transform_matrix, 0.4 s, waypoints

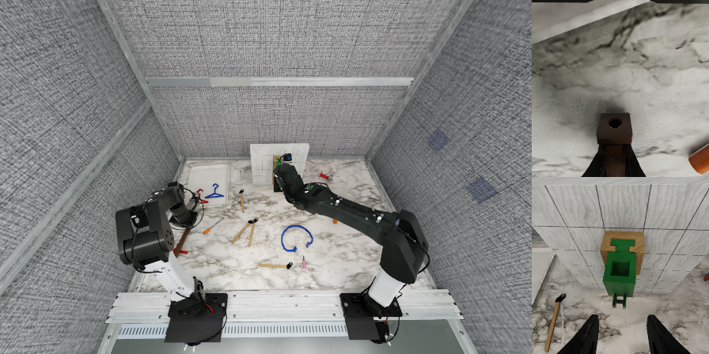R 428 -6 221, 86 10 -50, 10 -99 -3, 45. L 296 417 18, -3 4 -100, -17 -98 -3, 16. Camera -57 67 796, 64 0 -77, 0 -100 0
right matrix: 0.497 0.102 0.862 0.428 0.024 -0.994 0.103 -0.006 0.867 -0.031 -0.497 0.221; gripper: 0.045
left matrix: 0.984 -0.174 -0.032 0.296 -0.173 -0.984 0.037 0.417 -0.038 -0.031 -0.999 0.018; gripper: 0.016

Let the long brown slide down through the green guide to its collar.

right matrix: 0.269 0.539 0.799 0.442 0.050 -0.836 0.547 -0.069 0.962 -0.107 -0.252 0.228
left matrix: 0.948 -0.111 0.299 0.301 -0.193 -0.946 0.259 0.387 0.254 -0.304 -0.918 0.135; gripper: 0.000
